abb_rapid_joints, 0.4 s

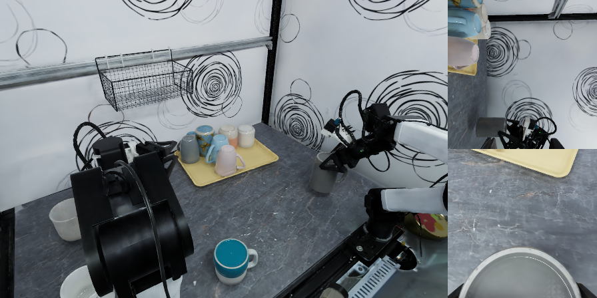R joints -35 43 32 -46 -35 -41, 212 -338 142, 68 21 -70, 28 -96 -2, 78. L joints -7 95 51 37 60 -83, 398 112 250, 39 -92 -5, 0 -5 100, 39. Camera -140 326 615, 69 -49 -54, -58 -82 0
T_ROB_R: MoveAbsJ [-35.1,43.5,31.6,-46.4,-34.7,-40.8], vmax, fine, tool0;
T_ROB_R: g_MoveTo 78.5;
T_ROB_L: MoveAbsJ [-6.6,95.3,50.6,37.5,60.1,-82.5], vmax, fine, tool0;
T_ROB_L: g_MoveTo 39.4;

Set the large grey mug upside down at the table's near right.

T_ROB_R: MoveAbsJ [-34.6,44.9,22.9,-32.7,-35.8,-39.9], vmax, fine, tool0;
T_ROB_R: g_MoveTo 37.6;
T_ROB_L: MoveAbsJ [-6.6,95.6,50.0,38.2,60.7,-82.8], vmax, fine, tool0;
T_ROB_L: g_MoveTo 40.4;
